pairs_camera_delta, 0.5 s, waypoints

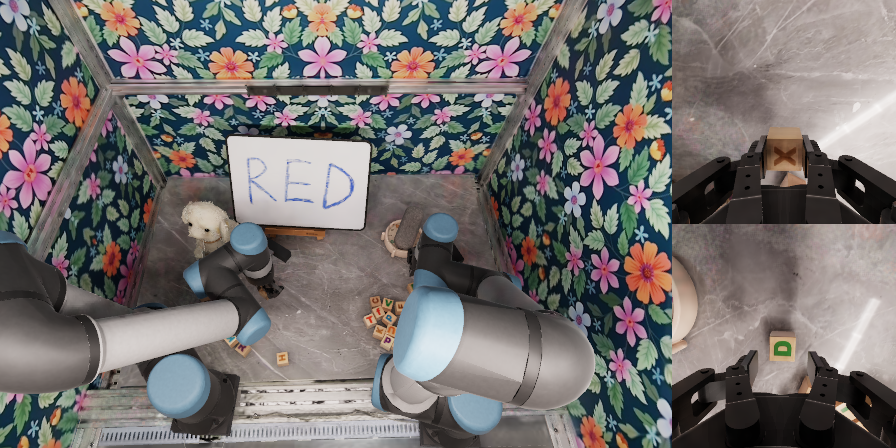R 236 163 1139, -2 55 84, 38 78 -50, 46. L -198 187 1110, -1 55 84, 83 47 -29, 28. Camera 1115, 2 -55 -84

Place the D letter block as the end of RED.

R: position x=+0 y=+25 z=+40 rotation rx=+0.0 ry=+0.1 rz=+0.1 grip=+1 | L: position x=+152 y=+7 z=-16 rotation rx=-0.5 ry=+20.8 rz=+32.1 grip=-28
